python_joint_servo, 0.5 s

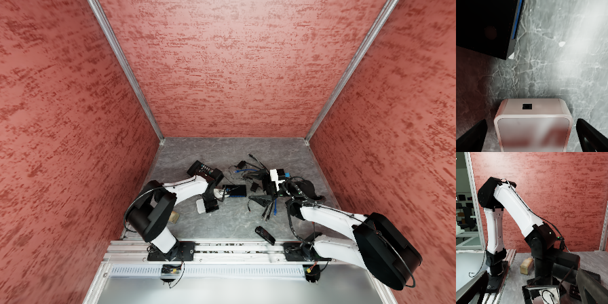R joints 29 75 23 76 -58 23, 192 -35 297, 1 98 20, 100 -1 -2, 91. L joints -35 97 53 -45 1 37, 224 148 25, 1 -2 -100, -95 -31 0, 92. Camera -54 59 800, 64 -1 -77, 0 -100 1
right.servo_j([0.501, 1.306, 0.405, 1.332, -1.014, 0.394])
right.gripper.move(0.091)
left.servo_j([-0.605, 1.697, 0.929, -0.782, 0.009, 0.652])
left.gripper.move(0.092)

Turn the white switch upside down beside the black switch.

right.gripper.move(0.092)
left.servo_j([-0.604, 1.733, 0.918, -0.806, -0.019, 0.660])
left.gripper.move(0.054)
